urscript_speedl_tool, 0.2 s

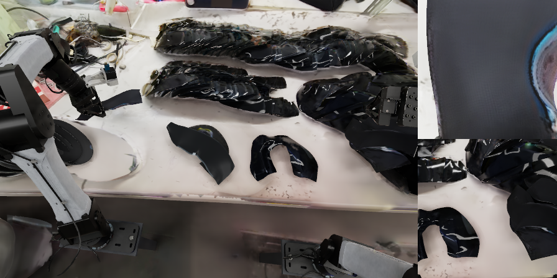R 380 388 259, 4 86 51, 99 1 -10, 95. L -339 627 424, 28 96 -4, 50 -18 -85, 67. Camera 703, 2 89 45, 100 -2 0

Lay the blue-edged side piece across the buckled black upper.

speedl(in_tool([0.000, 0.000, 0.000, 0.00, 0.00, 0.00]), a=5) # right
rq_move(0) # right
speedl(in_tool([0.025, 0.057, 0.007, 0.09, -0.01, 0.02]), a=5) # left
rq_move(88) # left
